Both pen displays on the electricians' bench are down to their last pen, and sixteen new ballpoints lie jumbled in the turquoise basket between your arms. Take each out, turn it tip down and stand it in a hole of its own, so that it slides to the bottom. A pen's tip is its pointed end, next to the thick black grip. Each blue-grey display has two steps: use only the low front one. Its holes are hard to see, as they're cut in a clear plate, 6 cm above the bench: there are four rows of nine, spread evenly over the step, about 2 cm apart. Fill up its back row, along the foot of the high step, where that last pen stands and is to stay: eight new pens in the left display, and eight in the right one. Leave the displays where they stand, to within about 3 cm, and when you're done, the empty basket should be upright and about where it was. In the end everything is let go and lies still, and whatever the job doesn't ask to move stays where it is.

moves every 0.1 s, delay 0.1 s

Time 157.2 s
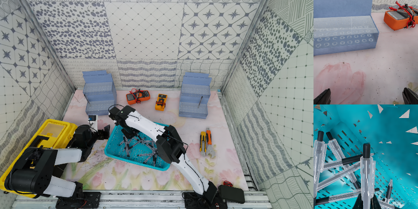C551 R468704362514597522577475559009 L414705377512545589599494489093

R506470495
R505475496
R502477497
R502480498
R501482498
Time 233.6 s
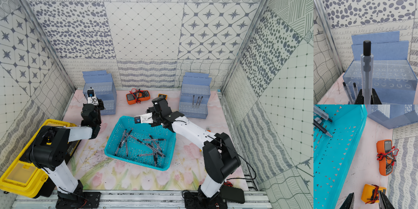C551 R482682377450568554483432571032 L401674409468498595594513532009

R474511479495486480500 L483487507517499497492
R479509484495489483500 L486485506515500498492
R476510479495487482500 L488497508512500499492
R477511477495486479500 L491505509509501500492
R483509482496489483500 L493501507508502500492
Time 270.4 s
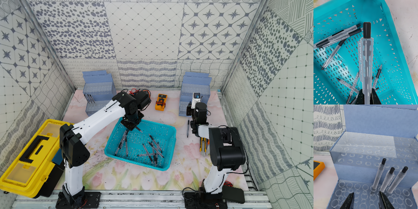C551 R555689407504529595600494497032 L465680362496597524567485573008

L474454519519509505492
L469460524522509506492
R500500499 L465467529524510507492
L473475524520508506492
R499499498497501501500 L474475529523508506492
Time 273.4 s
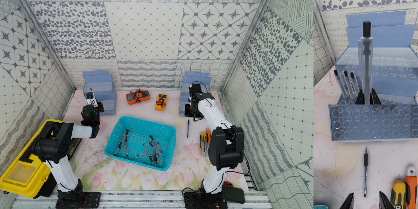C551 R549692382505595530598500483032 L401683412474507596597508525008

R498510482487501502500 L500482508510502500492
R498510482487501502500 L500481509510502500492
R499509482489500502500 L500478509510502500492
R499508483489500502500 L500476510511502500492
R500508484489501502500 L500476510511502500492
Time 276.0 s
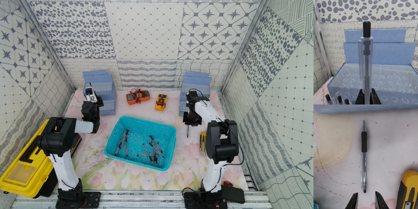C551 R549709374504599511598499480022 L399678421476497597597505524008

R500529508505501501500 L498527518491500501492
R500524508504501501500 L498530512491501500492
R500515507503500500500 L497531505492501500492
R501509506 L495529502494500500492
R501505503 L494521501496500500492
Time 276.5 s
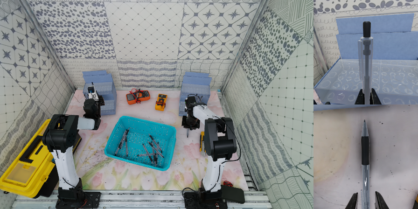C551 R548717376503599514598500479022 L398684426476502597597507523008

R501504500 L494515500
R501504499 L496508499
R501504498 L498506499
R501509498 L500506499
R501514499 L500506499
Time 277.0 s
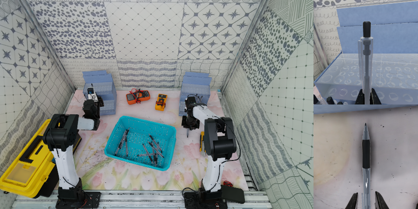C551 R548718376503599515598500479022 L397687426476504597597507523008

R501514500 L500507499
R501512501 L500507499
R501506502 L500510499
R501503502 L500514499
R501501501501500500478 L500519499
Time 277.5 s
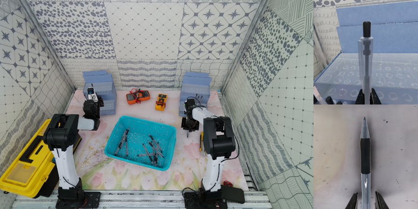C551 R548722376503599515598500479022 L397688427477504597597507523008

R501501500500500500478 L500522499
R501499500500500500492 L500522499
R501498500500500500492 L500522498
R501485499500500500492 L499515498500500500514
R501472500 L499511498500500500510
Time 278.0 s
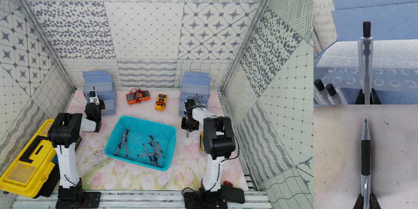C551 R548722376503599515598500479008 L397695427477504597597508523009

R501457501 L499508498499500500508
R501445502 L499506498
R501442501 L500506498
R501441498 L501506495
R502442495 L501506493
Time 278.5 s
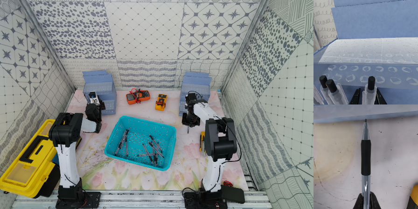C551 R548709378503599516598501479008 L397695427477503597597507523018

R502452493 L501506493
R502463492 L504500484497500499500
R502473491 L506494477496500499500
R502480493 L506491479497500499500
R502481496 L505476484497499498500
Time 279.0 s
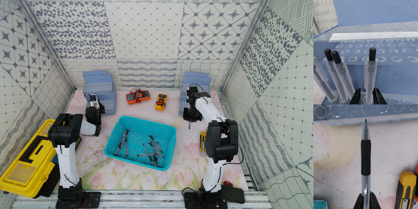C551 R548700377503599513598500479008 L397700421477510597597509522018

R501482499 L507473487496499497500
R501482500503500500493 L507478485492499497500
R501482501504500500493 L506483486492499496500
R501482501504500500493 L504492487491499497500
R501484501504500500493 L503499487490499497500
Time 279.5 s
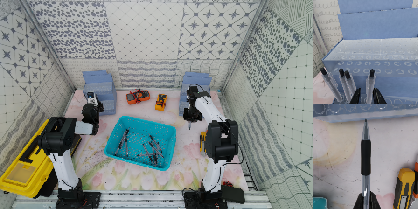C551 R548698377503599513598500479008 L398689418478512597597508521018

R501489501 L504502488491499497500
R501496500 L504498489492498497500
L504494489493498497500
R501502500 L504492490494498497500
R501502500 L502492492496498498500
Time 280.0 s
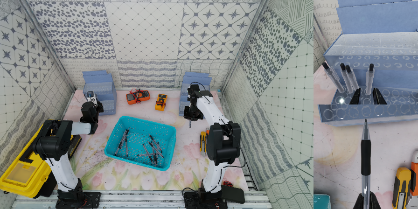C551 R548695377503599516598501479008 L399689415478521595597509520018

R501502500 L502494494498498498500
R501502500 L502495495
R501502500 L502494496
R500502500 L502493496
L502492496
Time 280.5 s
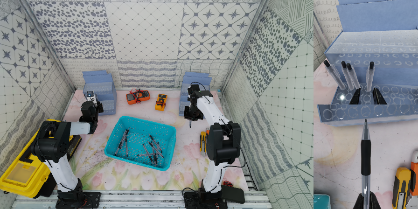C551 R548695377503599516598501479008 L399690414478524595597509521018

R500502500 L502492496
R500502500 L500494497
L499498498
R500502500 L499503499
L500504499
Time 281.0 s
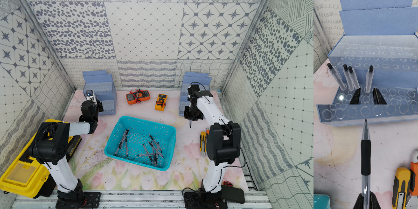C551 R548695377503599516598500479008 L399687414477523595597507522018

L500503499
L500502500
hold
hold
hold
R500502499
R500502499
R500502499
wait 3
R496496499499498500493
R493492498499497500493
R480478494500492500493
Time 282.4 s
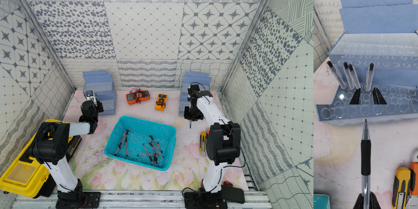C551 R549695376503599515598500479008 L399688413477524594597507522018

R469465491500488500493
R452455485501485501493
R444451479501484501493
R448459476500486500493
R456465476499489500493
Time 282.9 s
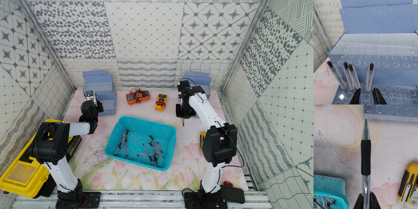C551 R530683373500599517600501498008 L399688413477524594597507522018

R463471478499492500493
R476479483499496500493
R474486484499496499493
R469491483499494499493
R460491483499492500493
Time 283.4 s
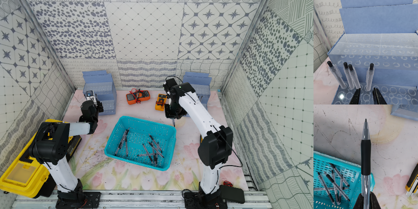C551 R517676367498599516600500509008 L399688413477524594597507522018

R457496483499491500493
R458501485499492500493
R459505484499493500493
R472503490500496500493
R474508492501496500493
